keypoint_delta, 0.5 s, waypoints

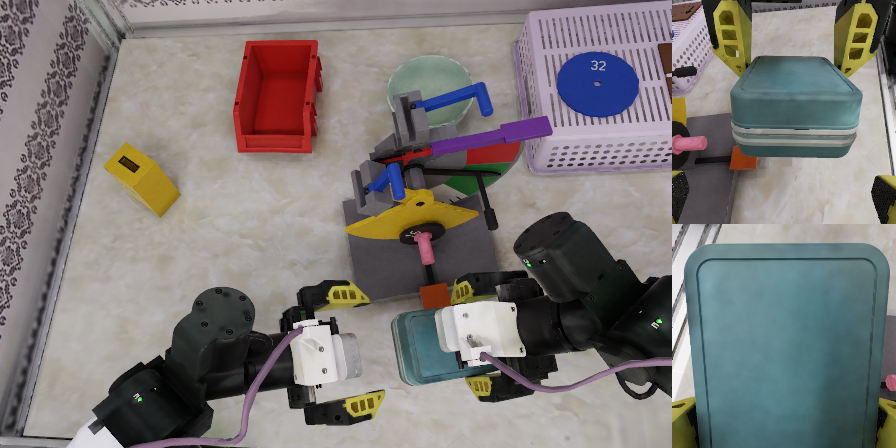R 59 694 162, -66 75 6, -12 -19 97, 77. L -53 676 152, 88 43 20, 14 18 -97, 93. Camera 853, -12 91 41, 99 13 0

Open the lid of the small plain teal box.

R500500500500499509503504488 L511500499507492515493489512
